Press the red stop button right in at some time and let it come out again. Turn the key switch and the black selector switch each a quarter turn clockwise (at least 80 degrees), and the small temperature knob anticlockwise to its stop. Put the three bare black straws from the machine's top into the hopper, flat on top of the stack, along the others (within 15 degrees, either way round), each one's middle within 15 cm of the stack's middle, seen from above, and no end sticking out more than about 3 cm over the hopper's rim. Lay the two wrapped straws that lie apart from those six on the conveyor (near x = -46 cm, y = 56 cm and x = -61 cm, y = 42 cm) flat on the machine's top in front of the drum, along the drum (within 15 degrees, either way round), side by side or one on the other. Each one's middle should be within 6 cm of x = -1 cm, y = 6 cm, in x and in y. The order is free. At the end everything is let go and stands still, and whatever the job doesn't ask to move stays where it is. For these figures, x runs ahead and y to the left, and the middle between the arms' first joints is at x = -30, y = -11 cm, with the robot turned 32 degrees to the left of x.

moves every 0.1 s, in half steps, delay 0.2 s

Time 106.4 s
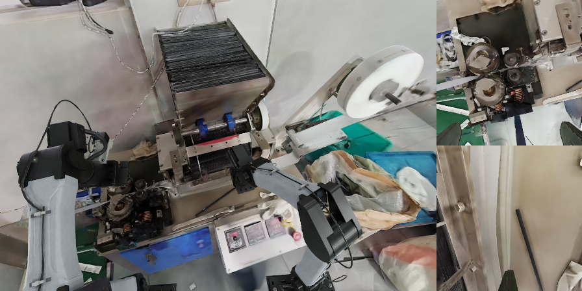C549 R514688362488591539529541413000 L419632334495590544600502507092

R492552515506504501500
R497552508504504499500
R500532502
R501522504
R499516510
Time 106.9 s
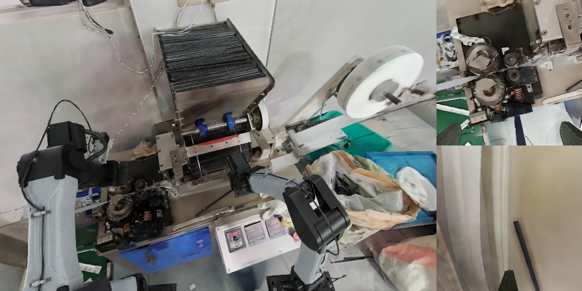C549 R513698366486589543527545415000 L419632334495590544600502507092

R496514514
R493510517
R491502523506502501500
R488494529508502503500
R488492529508500503500
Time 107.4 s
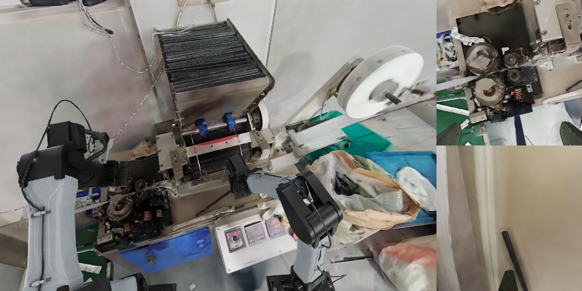C549 R513703366488590541528543414000 L419632334495590544600502507092

R488490527508500503500
R488486525508500503500
R491482521506500501500
R491482519
R491482519
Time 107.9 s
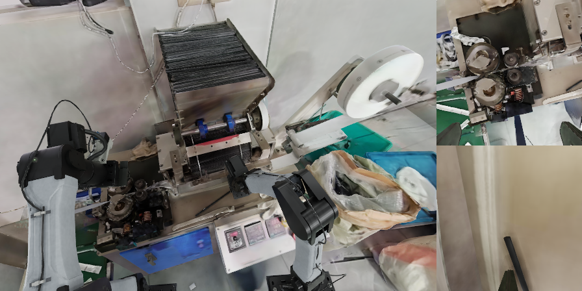C549 R512705368487590542527544415000 L419632334495590544600502507092

R494484515
R494484515
R494484515
R494484515
R494484515
R496488512
R499494506
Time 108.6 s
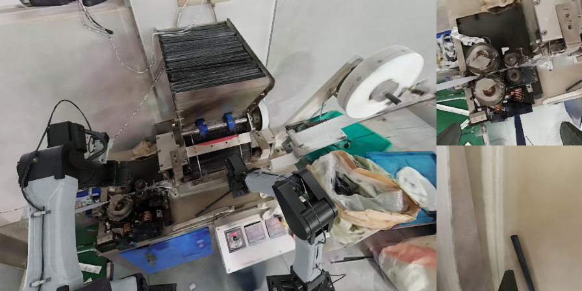C549 R511703369486589544527546415000 L419632334495590544600502507092

hold
hold
hold
hold
hold
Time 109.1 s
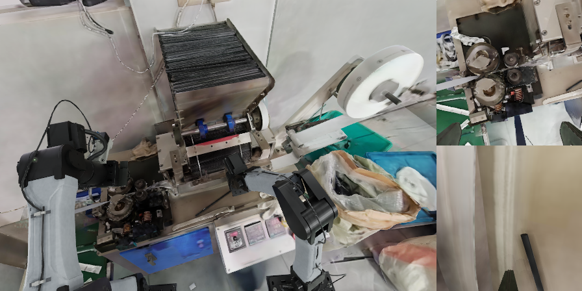C549 R511703370487589545527547416000 L419632334495590544600502507092

R500506498
R503514494496500499500
R505522493
R505526493494500497500
R505526491494500497500
R505528491494500497500
R505518493
R503514494
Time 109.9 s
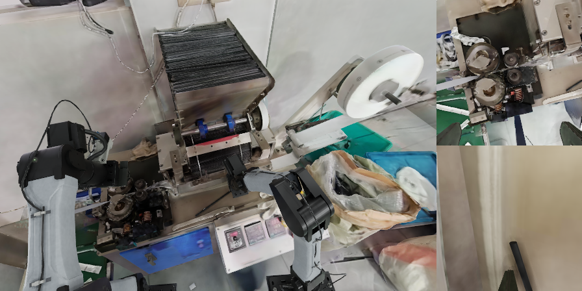C549 R511706369488590542528543414000 L419632334495590544600502507092

R511514481
R518514470
R524514461
R529516454494500497500
R529516452492500497500
R526514459494500497500
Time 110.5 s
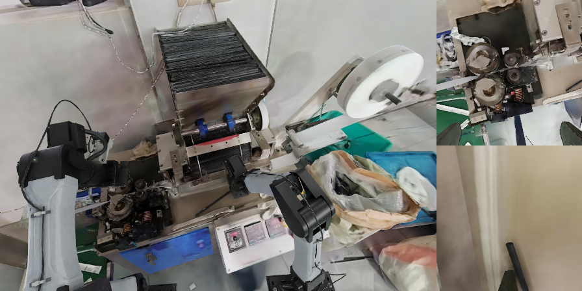C549 R512706368488589543528545415000 L419632334495590544600502507092

R526514459494502497500
R526514459494502497500
R526514459494502497500
R526514459494502499500
R524514461494500499500
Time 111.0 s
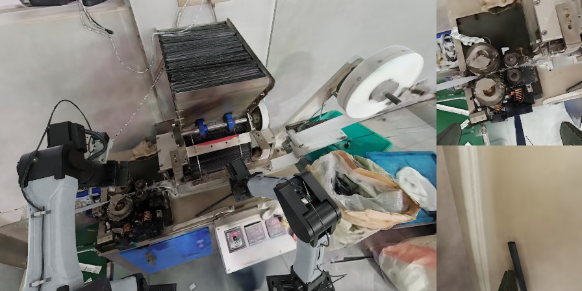C549 R514706365488589543528545415000 L419632334495590544600502507092

R521514467494500499500
R518514470494500499500
R516514472494500499500
R516514474494500499500
R516514474494500499500
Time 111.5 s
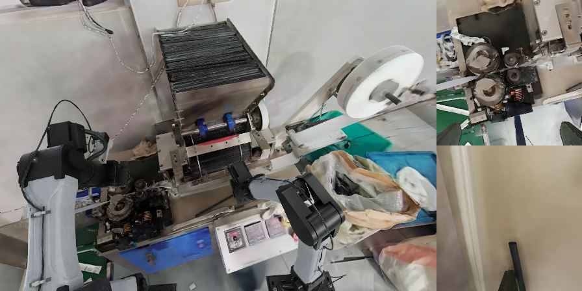C549 R515706363488589543528545415000 L419632334495590544600502507092

R516514474494502499500
R516514474494500499500
R516514474494500499500
R516514474494500499500
R516514474494500499500
R516514474494500499500
R513514478494500499500
R509514481494500499500
R506514485494500499500
R506512487494500499500
R506514487494500499500
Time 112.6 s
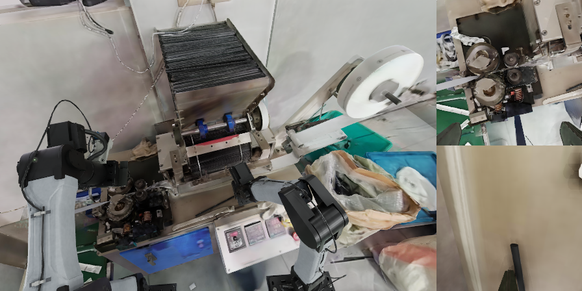C549 R516706361488589543528545415000 L419632334495590544600502507092

R498466498507500505500
R491418509518500513500
R490400515518500513500
R485394522516500512500
R493430519501496504530
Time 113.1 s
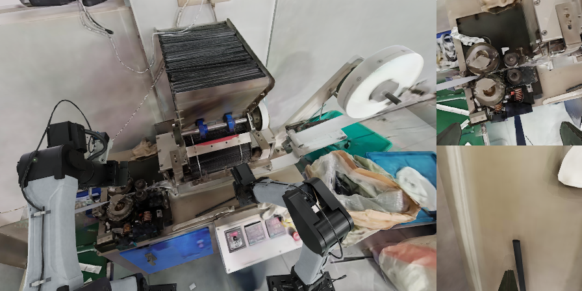C549 R517701360487588546527548416000 L419632334495590544600502507092

R494448527494490501530
R497460532486484498518
R497472532480480495500
R500486530475478492500
R500490528473476492500
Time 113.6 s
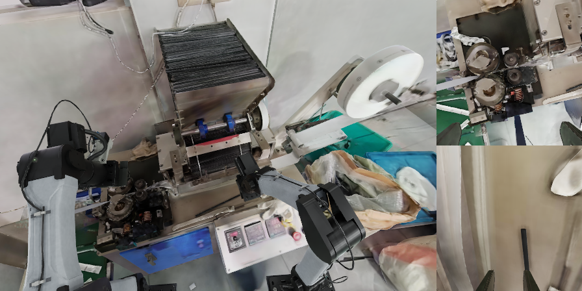C549 R522695359491594533532534412029 L419632334495590544600502507092

R499496532475474492500
R499502534479474495500
R493500531488480498500
R486504528500486502500
R482504526505492505500
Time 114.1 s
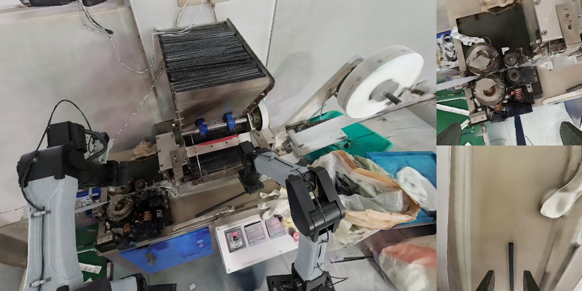C549 R526698360497600509546509412029 L419632334495590544600502507092

R482506524507496505500
R483510522507498507500
R486514516505498505500
R489522508
R491524507
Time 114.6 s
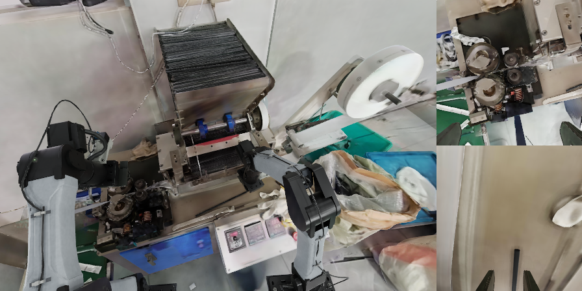C549 R525699363496599511548512413029 L419632334495590544600502507092

R491518507
R491512507
R491508509
R491506507
R491506507
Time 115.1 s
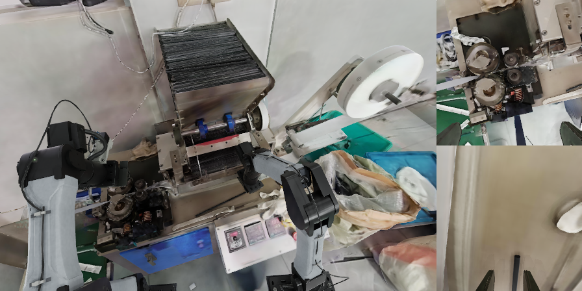C549 R525701363496599511549512413029 L419632334495590544600502507092

R491506507
R491506507
R491506507
R491506505
R491504505
R493504505
R493504505
R491504505
R491504505
R493504505
R493504505
R493504505
R491504505
R493504505
R493504505
R493504505
R493504505
R493504505
R493502503
R493500503
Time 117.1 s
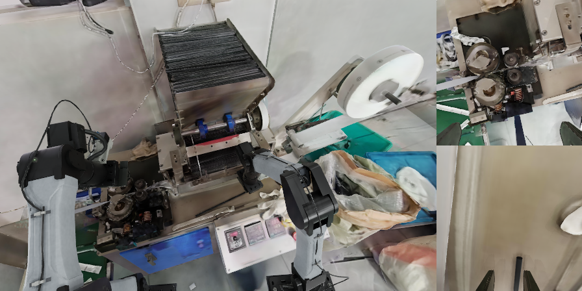C549 R525702363495599511549512414029 L419632334495590544600502507092

R495498503
R495498503
R498506502
R498514500498500500500
R501522494492500499500
R501524492492500497500
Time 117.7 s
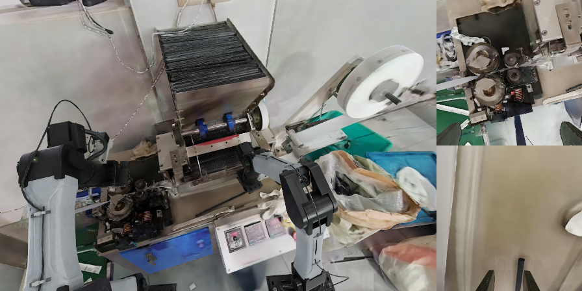C549 R524703364495599512549513414029 L419632334495590544600502507092

R501520494492500497500
R503514494
R501514496494500497500
R503516494494500497500
R503518494494500497500
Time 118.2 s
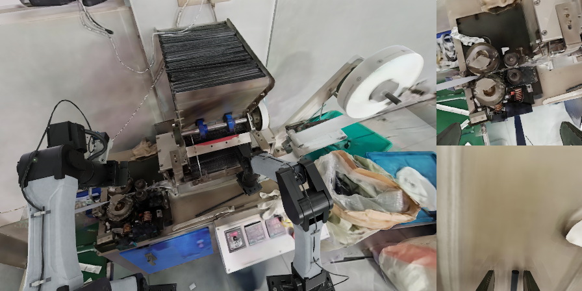C549 R525706363496600508549509413029 L419632334495590544600502507092

R503518494494500497500
R503518494494500497500
R503518494494500497471
R503518494494500497471
R501516496494500499491
R501514496
R501514496
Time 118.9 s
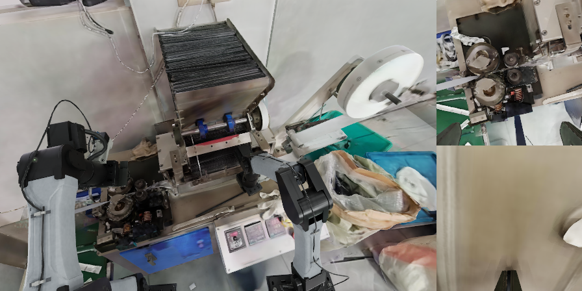C549 R525707362496600507549508413005 L419632334495590544600502507092

R501514496
R501514496
R501514496
R501514496
R501514496
R503514496
R501514496
R501514496
R501514496
R497470510508508503496
R491426521521516509496
R494384515521518509496
R497344510521516509496
R502318498523518509496
R496358514525516510496
R502358500525520510496
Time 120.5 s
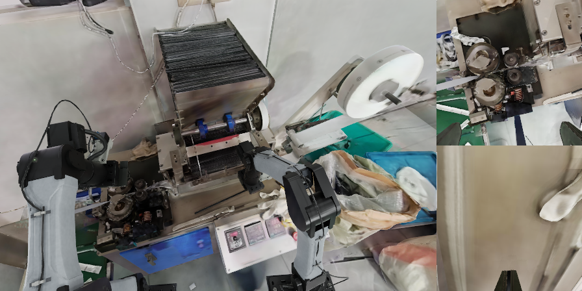C549 R526693360495599509543510410005 L419632334495590544600502507092

R510352489525520508496
R514326484531522509496
R508352503533516509496
R507350507541514510496
R510350501541510510496
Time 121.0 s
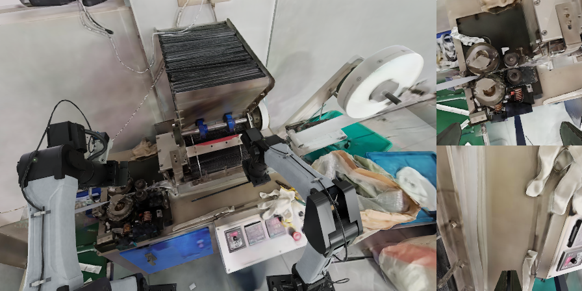C549 R527669357492598520534521408005 L419632334495590544600502507092

R512326500549508511496
R508352503545506511496
R508352499547504511496
R508352497547504511496
R508328497555502512496
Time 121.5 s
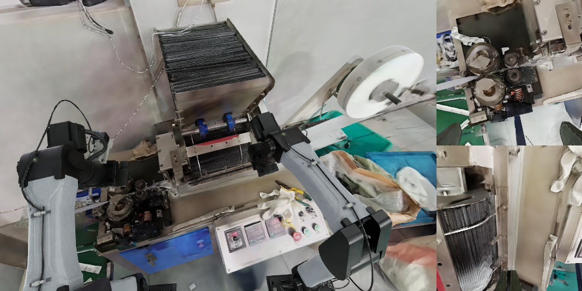C549 R529648358488591540529542414005 L419632334495590544600502507092

R509356493547502511496
R511352492549502511496
R511346492551500509496
R511322494557500510496
R512354486547500509496
